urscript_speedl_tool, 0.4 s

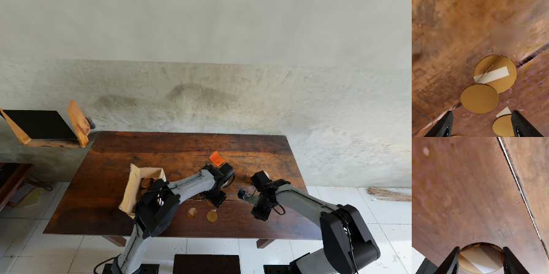R 265 831 286, -1 100 1, 52 0 85, 48. L 54 830 342, 4 100 4, 77 0 -63, 66. Camera 867, 2 74 67, 100 -3 0

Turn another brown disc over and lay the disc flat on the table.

speedl(in_tool([-0.001, 0.001, 0.021, 0.00, 0.00, 0.00]), a=5) # right
rq_move(141) # right
speedl(in_tool([-0.004, 0.000, 0.028, 0.00, 0.00, 0.00]), a=5) # left
rq_move(76) # left
